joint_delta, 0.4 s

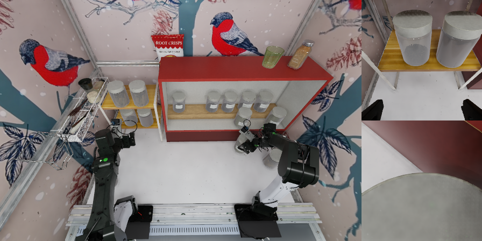R joints -18 100 57 -27 -31 -53, 370 -336 64, 44 39 -81, 66 -76 -1, 81. L joints 16 52 44 -19 14 7, 321 354 256, 90 0 -44, 0 -100 0, 92. Camera -123 66 883, 65 0 -76, -1 -100 0

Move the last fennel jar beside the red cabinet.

R497499498503488501494
